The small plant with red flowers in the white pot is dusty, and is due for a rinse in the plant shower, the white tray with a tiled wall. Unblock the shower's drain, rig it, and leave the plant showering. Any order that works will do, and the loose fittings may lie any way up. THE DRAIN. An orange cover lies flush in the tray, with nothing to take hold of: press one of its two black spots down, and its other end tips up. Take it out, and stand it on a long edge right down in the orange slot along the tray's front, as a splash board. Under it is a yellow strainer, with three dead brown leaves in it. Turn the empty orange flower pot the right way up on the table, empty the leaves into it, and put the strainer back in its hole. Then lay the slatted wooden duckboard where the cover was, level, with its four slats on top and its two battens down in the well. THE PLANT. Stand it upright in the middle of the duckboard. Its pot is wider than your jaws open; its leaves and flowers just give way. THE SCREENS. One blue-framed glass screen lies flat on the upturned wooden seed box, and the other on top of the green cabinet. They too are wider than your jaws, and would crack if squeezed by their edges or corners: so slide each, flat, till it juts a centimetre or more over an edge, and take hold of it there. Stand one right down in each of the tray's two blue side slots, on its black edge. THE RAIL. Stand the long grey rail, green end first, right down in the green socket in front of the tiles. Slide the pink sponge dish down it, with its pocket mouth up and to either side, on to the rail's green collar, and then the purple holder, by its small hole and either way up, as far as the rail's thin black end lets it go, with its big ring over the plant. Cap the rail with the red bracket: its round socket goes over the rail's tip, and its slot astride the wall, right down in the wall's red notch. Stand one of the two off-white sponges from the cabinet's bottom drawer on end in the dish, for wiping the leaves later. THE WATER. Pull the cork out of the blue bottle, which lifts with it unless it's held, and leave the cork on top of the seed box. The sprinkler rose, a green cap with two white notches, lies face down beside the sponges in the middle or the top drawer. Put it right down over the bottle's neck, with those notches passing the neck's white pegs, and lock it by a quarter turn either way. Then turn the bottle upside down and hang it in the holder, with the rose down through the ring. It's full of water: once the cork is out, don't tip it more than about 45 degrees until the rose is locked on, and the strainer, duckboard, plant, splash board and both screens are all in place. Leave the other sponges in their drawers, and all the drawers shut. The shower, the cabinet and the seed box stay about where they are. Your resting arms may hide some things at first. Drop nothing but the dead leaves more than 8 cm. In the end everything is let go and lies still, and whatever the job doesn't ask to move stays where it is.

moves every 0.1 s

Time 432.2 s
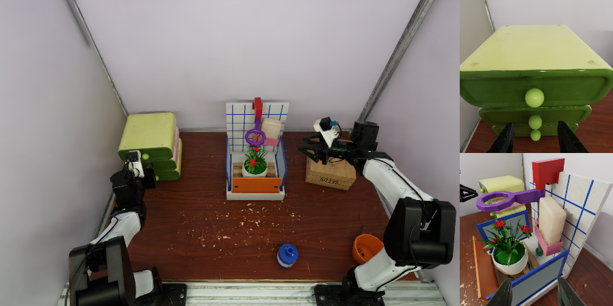C551 R564654392416525549551502586044 L422668384492527596600504507044

R520471478508514499500 L499486500
R521474475507515500500 L500503499
R523480468504516501500 L500511499496500498500
R523475466506517502500 L500509499497500498500
R522472466507517503500 L499508499497500498500
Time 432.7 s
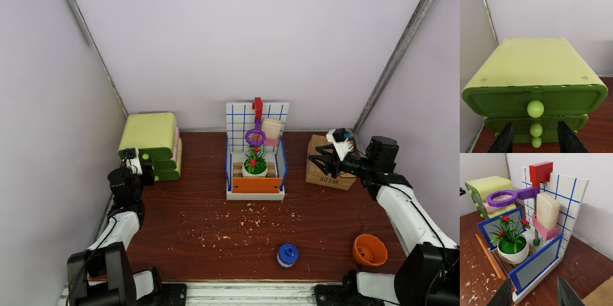C551 R571651378427525564566501575044 L422665384492524597600505507044

R520476468506516503500 L500508499497500498500
R516479480506512503500 L499508499497500498500
R514481484505510503500 L500506500
R513485486505509503500 L499504500
R512485485505508502500 L500503500
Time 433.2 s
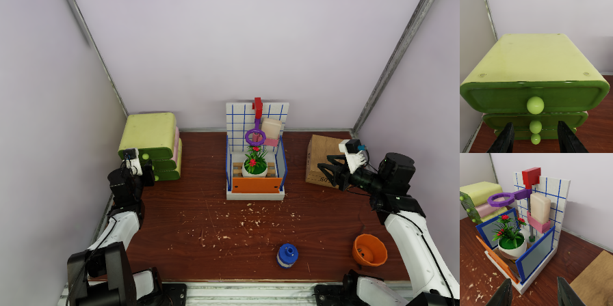C551 R577648367436523574576502565044 L422666384492527596600503507044

R510482486506507502500 L500502500
R509481489507505501500
R508484491506505501500
R508486492506504501500
R507486492506504501500
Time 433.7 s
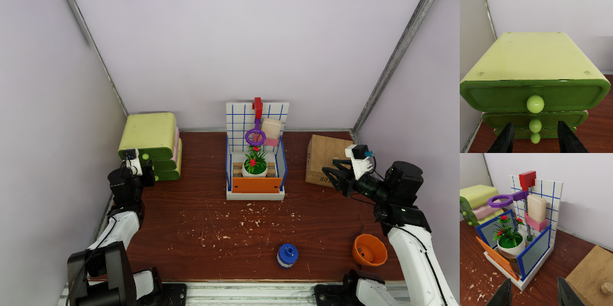C551 R579647363440521577579502561044 L422667384493527596600503507044

R507485491506504501500
R506484492506503501500
R505484495506502500500
R504486498506502500500
R502487499505501500500
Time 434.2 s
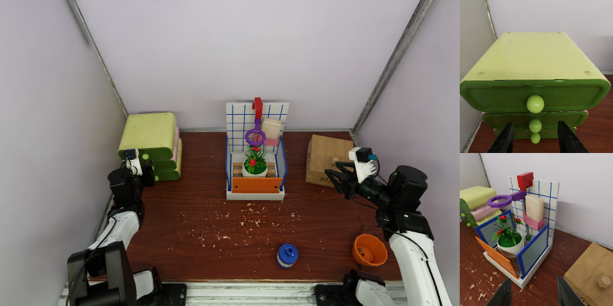C551 R580646360443521579581503558044 L422667384493527596600503507044

R502486499506501500500
R502486499506501500500
R502485499506501500500
R502486500506500500500
R502489501505500499500
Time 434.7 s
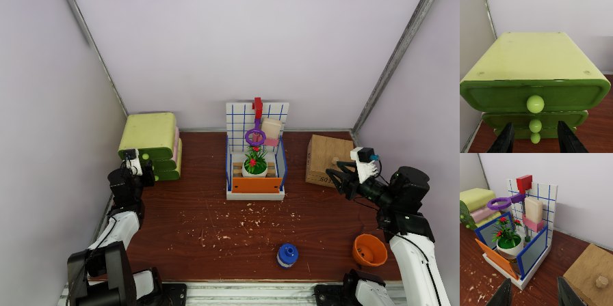C551 R581644360444519580582502557044 L422667384493527596600503507044

R501492501504499499500
R499494500503499500500
R499495500
R499497500
hold
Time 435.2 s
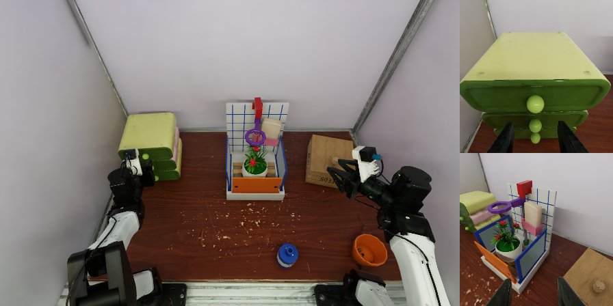C551 R581642360443517581582500558044 L422667384493527596600503507044

hold
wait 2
L499501508
L499503513
L499502517502500500500
L500498515503500501500
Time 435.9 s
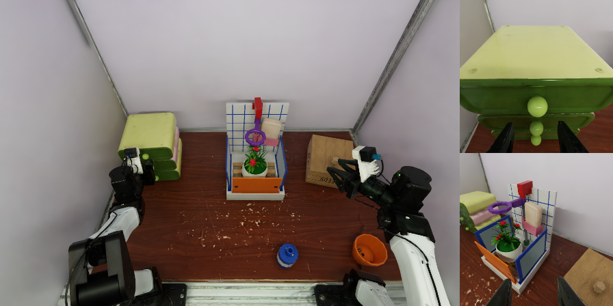C551 R581642360443516581582500558044 L421670387493530595600502507044

L500493513505499501500
L501491512505499501500
L502492511504500501500
L501494511503500501500
L501496511
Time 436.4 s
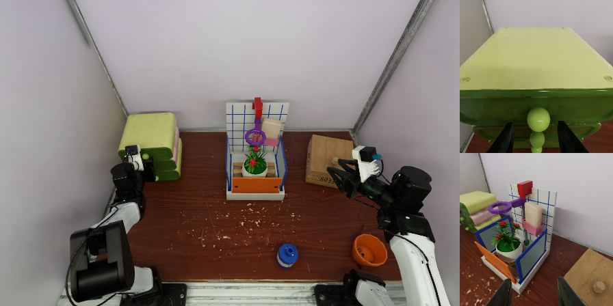C551 R581642360443516581582500558044 L421671391493529595600502507044

L502496508
L503496505
L502494503
L502493503
L502494503
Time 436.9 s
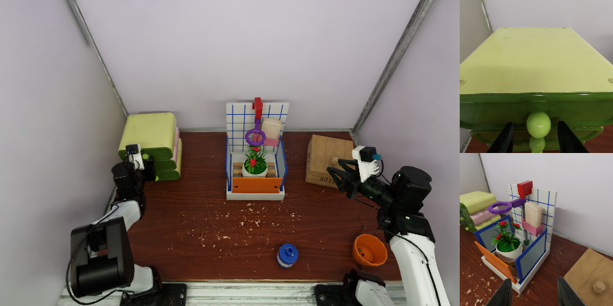C551 R581642360443516581582500558044 L421671392493529596600502507044

L502494503
L502495502
L501497502
hold
hold
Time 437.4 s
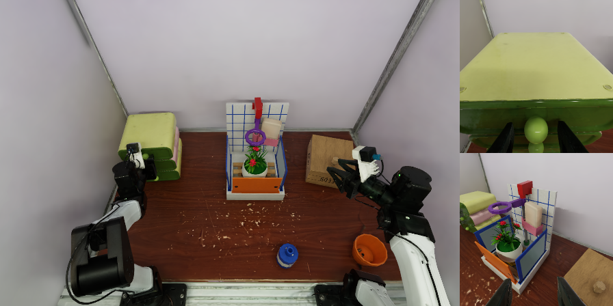C551 R581642360443516581582500558044 L421669393492526596600503507044

hold
L500500500499500500470
L500500500499500500470
L500501499499500500485
L500501499499500500492
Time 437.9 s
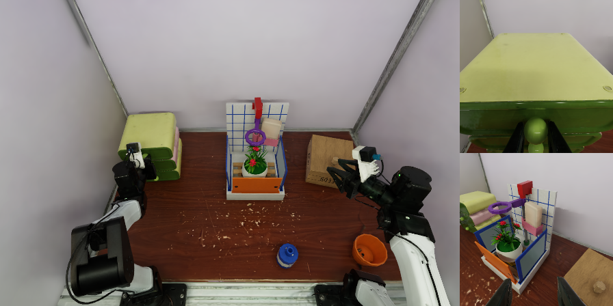C551 R581642360443516581582500558044 L421669393492526596600503507023

L500501499499500500492
L500501499499500500492
L500502493
L500502487
L502504473
L504506461498501500490
L505507453
L505508452497502499490
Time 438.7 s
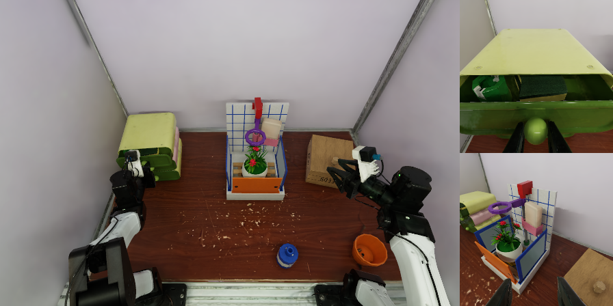C551 R581642360443516581582500558044 L422669382492527596600503508023

L506509452496502499490
L506511453496502499490
L505511467497502499490
L505512471496502499490
L505512473496502498490
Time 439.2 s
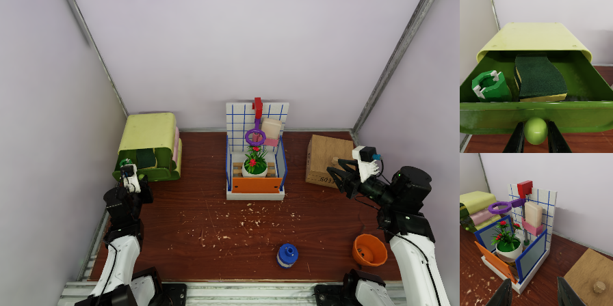C551 R581642360443516581582500558044 L423669368492528596600503507023

L506513471496502498490
L506513477497502498490
L504511481498502499490
L503510484
L503509484
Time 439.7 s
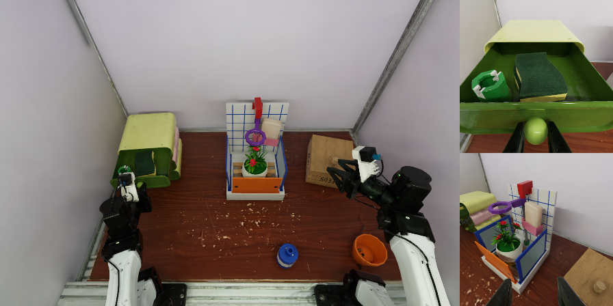C551 R581642360443516581582500558044 L423669361492529595600503507023

L502508486499501500490
L502507487
L501506488500501500490
L501505488501501500490
L501504490
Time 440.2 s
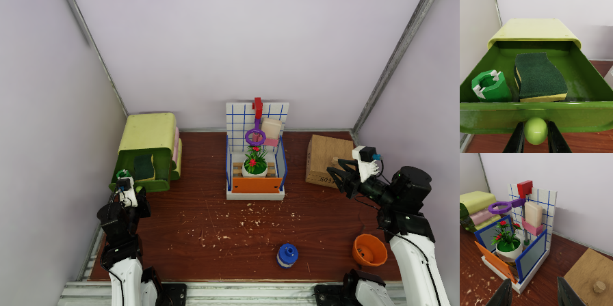C551 R581642360443516581582500558044 L423669357492529595600503507023

L501504493
L500504496
L500504498
L500504498
L500504498
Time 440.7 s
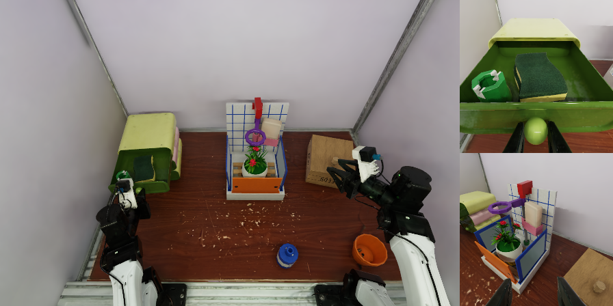C551 R581642360443516581582500558044 L423669356492529595600503507023

L500504498
L501504498
L501504499
L501503500
hold
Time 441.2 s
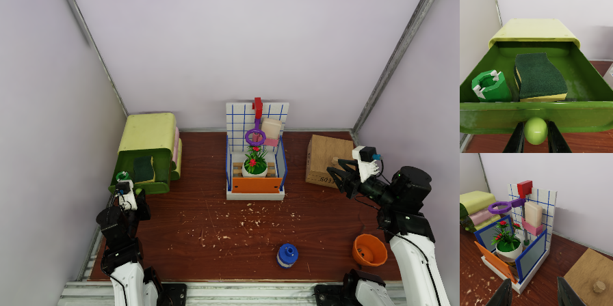C551 R581642360443516581582500558044 L423670355493528596600503507023

hold
hold
L500500500500500500523
L500500500500500500523
L501502500499500500516
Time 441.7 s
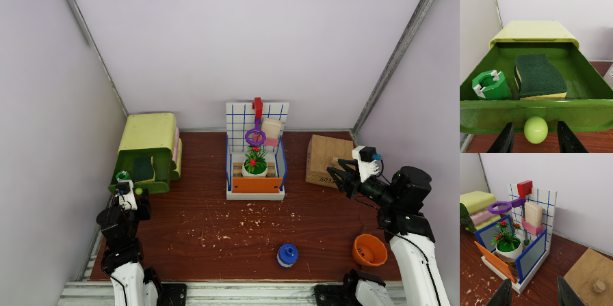C551 R581642360443516581582500558044 L423669355493527596600503507044

hold
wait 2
L502505485496499498500
L504510471493500496500
L506511469492500496500
L505496472489499494500
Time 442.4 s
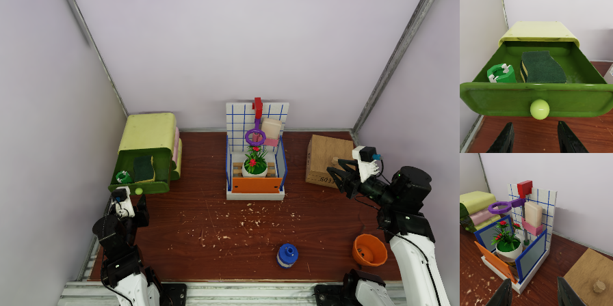C551 R581642360443516581582500558044 L422668349489526596599503510045

L504485476484498491500
L494471486481494490500
L486470496479490491500
L484486508474489489500
L483494512472488489500
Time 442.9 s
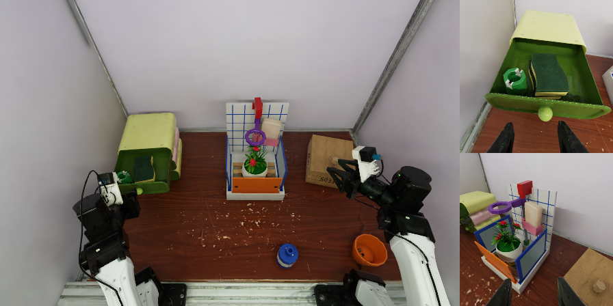C551 R581642360443516581582500558044 L419657348487546588599496517045

L484494513472488490505
L483492513474487492505
L485495512474487493500
L487500510473487493500
L488502506473487494500
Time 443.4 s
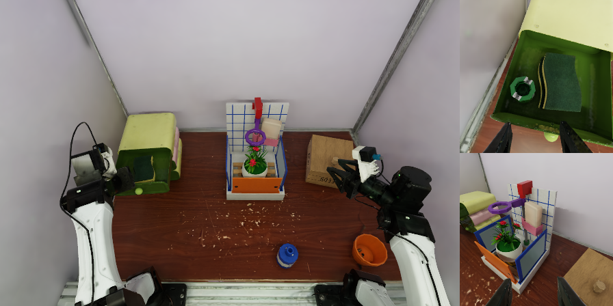C551 R581642360443516581582500558044 L413655360485576563595495530049

L489503504473486494500
L489506505475487495500
L490508506478488496500
L492508503483490497500
L495511498487493498500
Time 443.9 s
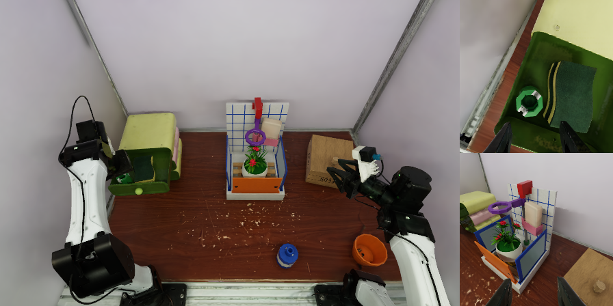C551 R581642360443516581582500558044 L408657367482589541591499541049

L497511496490495499500
L498510496491496499500
L498509499493497499500
L497508500494497499500
L498507500494497500500
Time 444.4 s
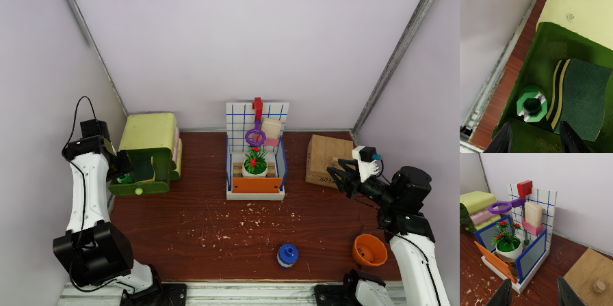C551 R581642360443516581582500558044 L407662368483592534590501544049

L498507501494497500500
L498507501494497500500
L498504499495498500500
L499501497496498500500
L499499497497498500500
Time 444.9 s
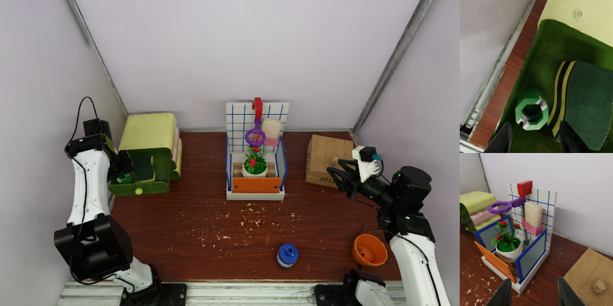C551 R581642360443516581582500558044 L407664369483594531590502544049

L499499497497498500500
L499499497497498500500
L499500497497498500500
L499500497
L500501497
